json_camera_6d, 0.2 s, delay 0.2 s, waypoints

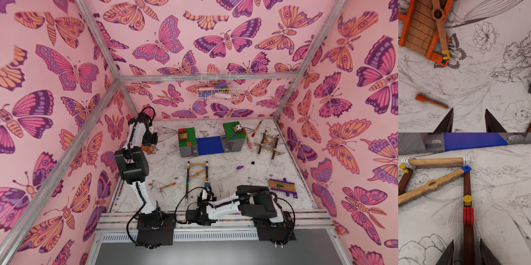R 44 340 838, 3 -35 94, 100 2 -3, 30. L -297 78 922, 3 52 86, 98 -16 6, 35. Camera 886, -1 -64 -77
{"right": {"position": [0.044, 0.340, 0.838], "rotation": [0.011, -0.937, -0.348, 0.999, 0.022, -0.027], "gripper": 0.030}, "left": {"position": [-0.297, 0.078, 0.922], "rotation": [-0.169, -0.840, 0.515, 0.985, -0.162, 0.059], "gripper": 0.035}}

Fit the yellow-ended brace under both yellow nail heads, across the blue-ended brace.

{"right": {"position": [0.044, 0.340, 0.838], "rotation": [0.005, -0.939, -0.343, 1.000, 0.014, -0.022], "gripper": 0.031}, "left": {"position": [-0.355, 0.056, 1.001], "rotation": [-0.300, -0.883, 0.361, 0.954, -0.285, 0.096], "gripper": 0.036}}
